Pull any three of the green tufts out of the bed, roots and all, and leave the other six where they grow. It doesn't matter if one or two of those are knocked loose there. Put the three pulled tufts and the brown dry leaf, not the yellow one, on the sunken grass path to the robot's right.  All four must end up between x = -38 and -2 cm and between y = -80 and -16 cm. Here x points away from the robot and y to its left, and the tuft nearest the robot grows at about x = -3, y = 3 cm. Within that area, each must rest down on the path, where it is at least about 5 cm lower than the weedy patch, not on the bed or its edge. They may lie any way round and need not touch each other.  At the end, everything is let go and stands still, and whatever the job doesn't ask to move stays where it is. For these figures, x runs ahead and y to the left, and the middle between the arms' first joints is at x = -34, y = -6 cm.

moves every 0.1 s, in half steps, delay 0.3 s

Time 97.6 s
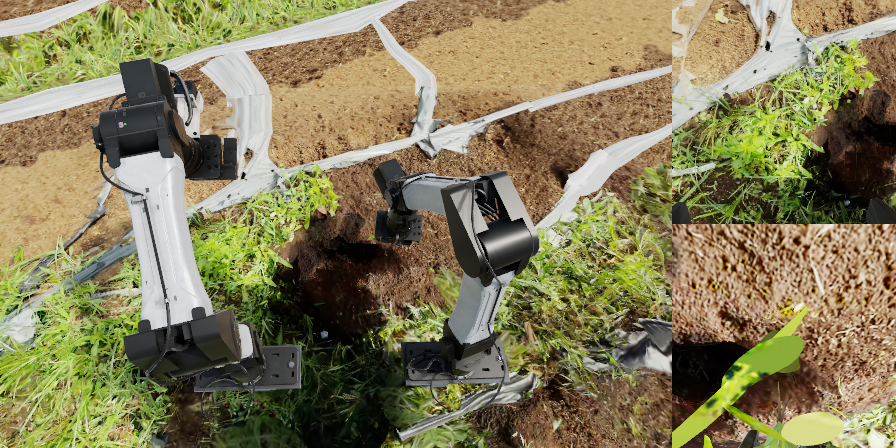C560 R540726365501600508599500484023 L447643361500587549600499502095

R555516480504524500490
R570522466502528500490
R554516476500522500490
R551516480502520500490
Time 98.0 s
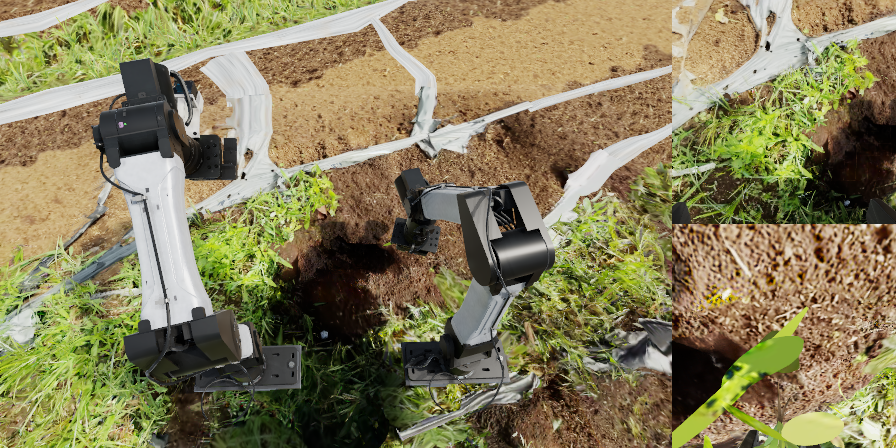C560 R550727360502600508596500472023 L447643361500587549600499502095

R555518480502520500490
R569524464500524500490
R550520474500518500490
R546520476502516500490
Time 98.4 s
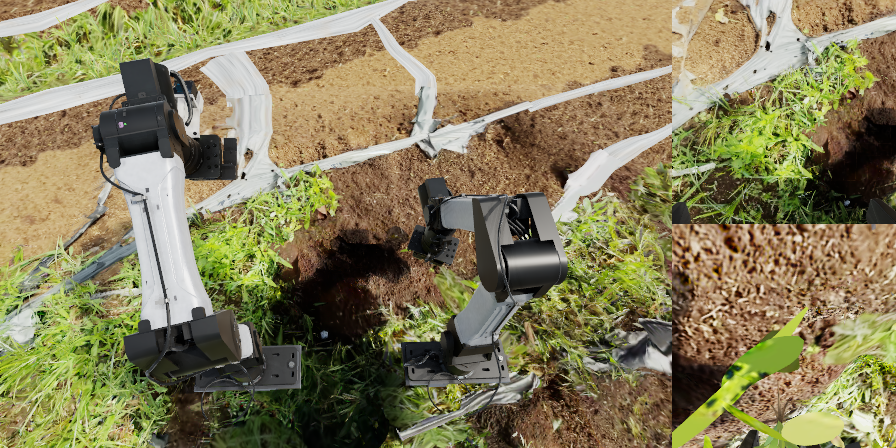C560 R560729355504600507591500459023 L447643361500587549600499502095

R550522476502516500490
R568526466500522502490
R550520476500516502490
R546522476502512502490
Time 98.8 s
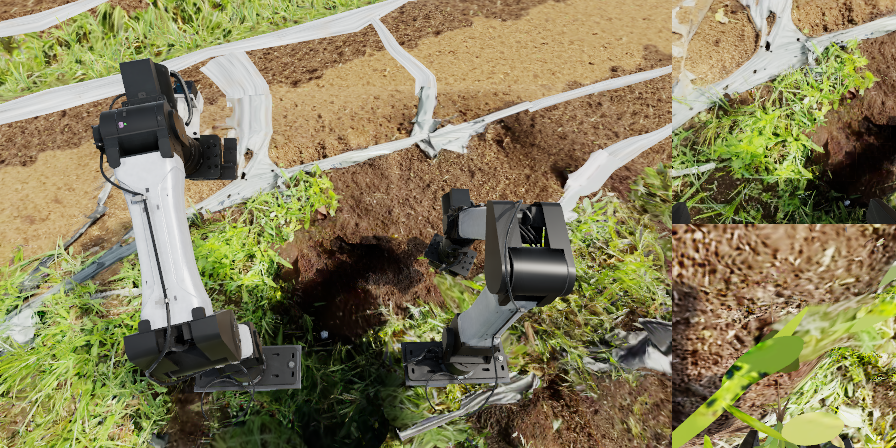C560 R569732349505600506585499447023 L447643361500587549600499502095

R548524474502514502490
R565530463500520502490
R546524472498514502490
R542532475498512502490
